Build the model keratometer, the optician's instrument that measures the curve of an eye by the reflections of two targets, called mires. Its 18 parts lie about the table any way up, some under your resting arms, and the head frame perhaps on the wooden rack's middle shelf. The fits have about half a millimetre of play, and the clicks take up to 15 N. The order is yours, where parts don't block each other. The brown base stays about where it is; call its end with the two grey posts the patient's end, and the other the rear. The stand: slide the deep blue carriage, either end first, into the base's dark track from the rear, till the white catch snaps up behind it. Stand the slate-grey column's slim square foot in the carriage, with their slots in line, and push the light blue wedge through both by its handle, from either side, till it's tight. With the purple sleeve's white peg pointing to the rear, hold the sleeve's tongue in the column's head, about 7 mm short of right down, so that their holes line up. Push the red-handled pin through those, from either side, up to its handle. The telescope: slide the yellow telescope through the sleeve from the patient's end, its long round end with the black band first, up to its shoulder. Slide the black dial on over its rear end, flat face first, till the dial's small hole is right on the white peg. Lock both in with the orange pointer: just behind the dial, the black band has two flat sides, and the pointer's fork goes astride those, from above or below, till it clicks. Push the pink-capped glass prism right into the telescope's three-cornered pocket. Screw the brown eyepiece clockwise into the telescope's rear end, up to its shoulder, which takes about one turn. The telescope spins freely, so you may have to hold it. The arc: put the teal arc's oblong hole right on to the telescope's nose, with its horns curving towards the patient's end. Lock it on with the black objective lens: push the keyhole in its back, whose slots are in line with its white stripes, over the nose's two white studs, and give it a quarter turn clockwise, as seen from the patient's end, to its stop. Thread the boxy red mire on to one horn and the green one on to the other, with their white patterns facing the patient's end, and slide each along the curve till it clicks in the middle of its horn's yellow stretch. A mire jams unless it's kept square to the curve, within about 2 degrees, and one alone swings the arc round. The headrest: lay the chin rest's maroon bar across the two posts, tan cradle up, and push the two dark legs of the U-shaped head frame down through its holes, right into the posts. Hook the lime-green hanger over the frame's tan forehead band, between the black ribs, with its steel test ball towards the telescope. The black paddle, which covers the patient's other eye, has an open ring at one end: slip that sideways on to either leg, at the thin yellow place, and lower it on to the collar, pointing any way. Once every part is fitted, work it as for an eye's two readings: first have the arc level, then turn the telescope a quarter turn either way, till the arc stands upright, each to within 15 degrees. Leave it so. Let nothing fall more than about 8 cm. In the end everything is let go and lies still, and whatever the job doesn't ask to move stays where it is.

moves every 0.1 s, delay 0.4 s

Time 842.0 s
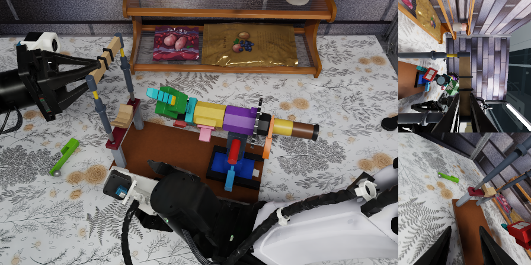C553 R476625319443541571546444569050 L462584342594500535500400501019

L500501500
L500503500
L500504500
L500504499
L501503499
L501502499
L501503500
L501503500
L501503500
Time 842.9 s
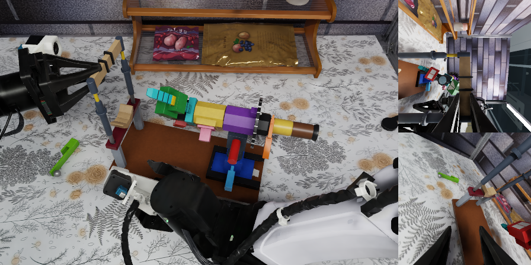C553 R476625319443541571546444569050 L462585342594500535500400501019

hold
hold
hold
hold
